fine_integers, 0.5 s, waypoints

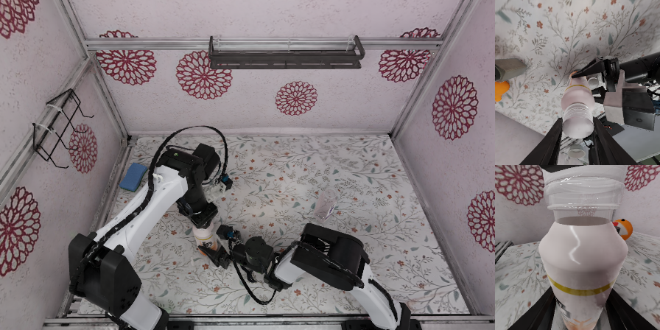R 244 178 67, 44 89 -10, 89 -45 -1, 60. L 249 187 183, 2 -3 -100, -73 -69 0, 39. Camera -130 59 878, 64 0 -77, -1 -100 0
24395,17785,6747,-16297,-10017,-14736,5991,24873,18659,18331,28691,-12357,512,3904

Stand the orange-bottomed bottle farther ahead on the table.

24298,17830,6753,-16239,-10113,-14726,4967,25218,19669,21896,28780,-12057,2320,5285
